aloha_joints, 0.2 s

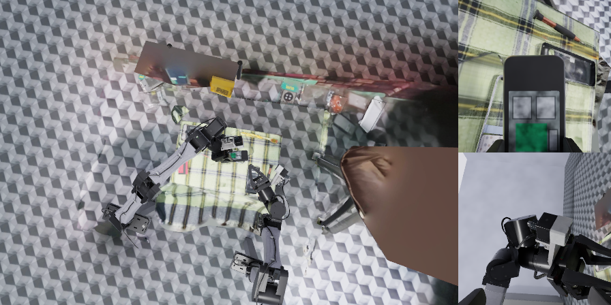R joints 9 96 40 56 -41 85, 412 -126 219, 65 76 1, 6 -4 -100, 83. L joints -26 143 132 -61 42 27, 435 -30 97, -10 -68 -72, -84 -33 43, 47. Camera 380 -46 1331, 5 2 -100, 35 -94 0
[-0.462, 2.500, 2.296, -1.064, 0.729, 0.463, 0.51, 0.164, 1.668, 0.700, 0.981, -0.707, 1.486, 0.90]

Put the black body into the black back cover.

[-0.430, 2.443, 2.208, -0.939, 0.904, 0.270, 0.46, 0.172, 1.690, 0.700, 1.000, -0.694, 1.486, 0.91]
